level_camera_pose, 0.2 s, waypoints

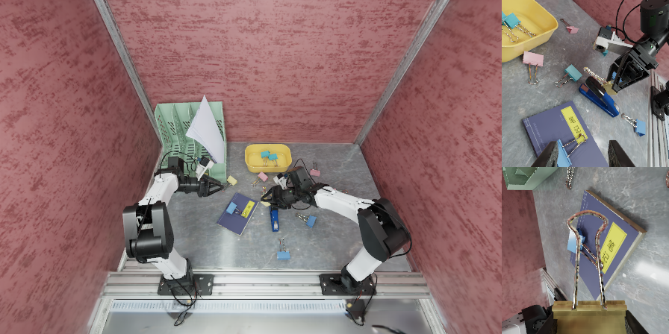R 76 776 414, -80 59 7, 59 81 -2, 48. L -120 706 449, 91 37 20, 38 -52 -76, 42. Camera 886, 1 79 61, 100 -1 0
R519694353420559507559581498048 L470676362591537520538448424042

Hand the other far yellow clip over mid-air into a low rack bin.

R512691352410543500541588525035 L474673359596523515526443422042
